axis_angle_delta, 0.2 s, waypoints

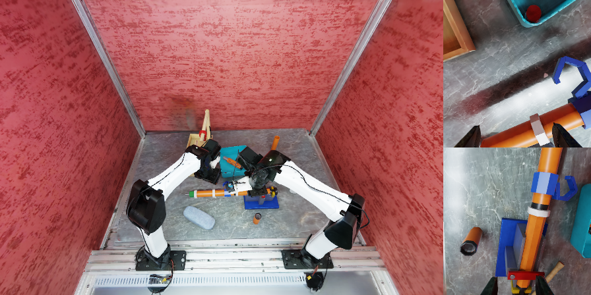R 223 -68 199, 12 13 -98, 97 20 15, 34. L 315 104 133, 14 -12 -98, -42 -91 6, 63. Camera -116 51 888, 64 0 -77, -1 -100 0

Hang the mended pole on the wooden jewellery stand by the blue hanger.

right position: -0.3 -3.8 1.1; rotation: -0.05 0.13 0.99 12.1; gripper: 3.4
left position: 0.1 -2.8 -0.5; rotation: 0.24 0.27 0.93 12.1; gripper: 6.4
